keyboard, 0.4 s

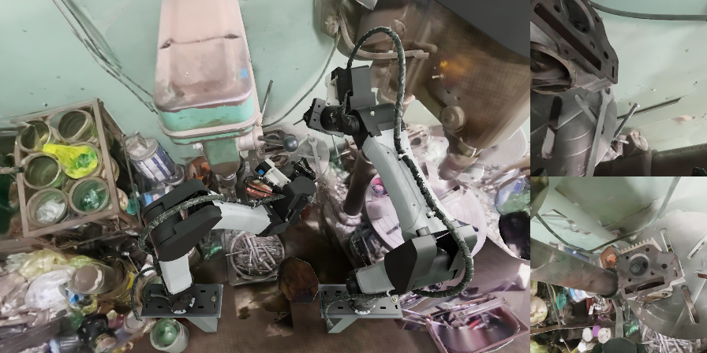R 97 547 550, -42 62 66, 86 50 7, 19. L 68 722 515, 15 27 95, 54 -83 15, 80. Camera 817, -2 83 56, 100 3 0

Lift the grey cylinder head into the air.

R> a20 r35 s3 e4 l15 x19 L> a5 f16 w2 k2 q6 j16 z12
